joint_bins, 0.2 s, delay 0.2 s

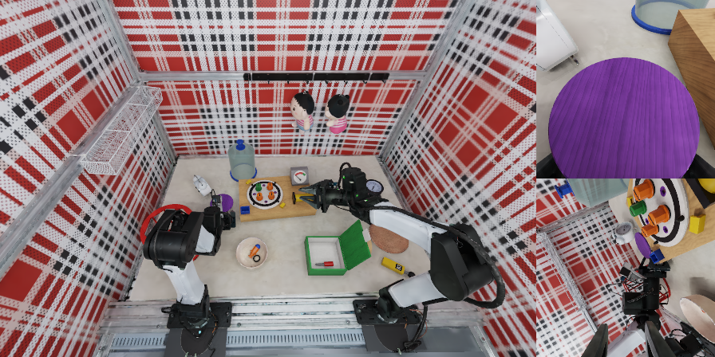R joints 21 84 51 6 -42 93, 339 -50 204, 37 86 -34, -46 -15 -87, 31. L joints -6 100 21 49 -5 -3, 382 280 22, 86 0 -51, 0 -100 0, 93. Camera -140 91 837, 66 -2 -75, -2 -100 1

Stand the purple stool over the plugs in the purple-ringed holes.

128 128 128 128 128 128 87 128 129 128 128 127 129 246
